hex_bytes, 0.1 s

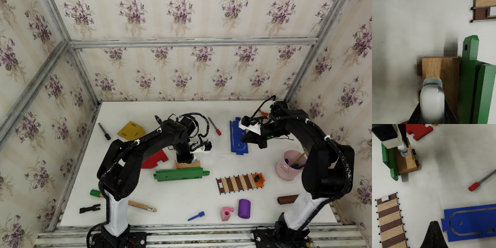R 253 723 513, -70 70 14, 20 1 98, 0. L 13 796 460, 26 96 5, 11 2 -99, 22. Camera 875, 0 77 64, 100 0 0

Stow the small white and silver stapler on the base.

800800800800800800FEB7FE808807800800800E39
